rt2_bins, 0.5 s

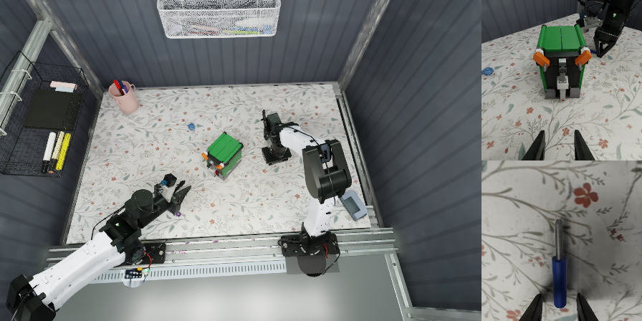R 334 -211 16, 9 2 -100, 24 -97 0, 32. L 194 120 134, 68 -64 -35, -69 -73 -1, 26. Camera -146 -48 965, 46 -3 -89, -5 -100 0

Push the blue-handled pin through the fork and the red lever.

0 128 128 128 128 128 128 165 128 128 128 128 128 128 181
